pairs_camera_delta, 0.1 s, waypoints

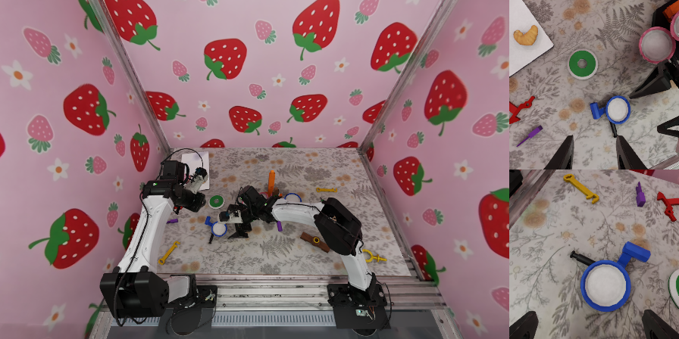R -108 237 857, -75 51 42, -25 -81 52, 92. L -212 120 785, 22 26 94, 89 33 -30, 39. Camera 886, -1 -63 -78

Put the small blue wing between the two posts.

R: position x=-12 y=+3 z=+17 rotation rx=+1.7 ry=+0.1 rz=-2.2 grip=+1 | L: position x=+0 y=-1 z=-1 rotation rx=+0.3 ry=-0.1 rz=-0.7 grip=-1
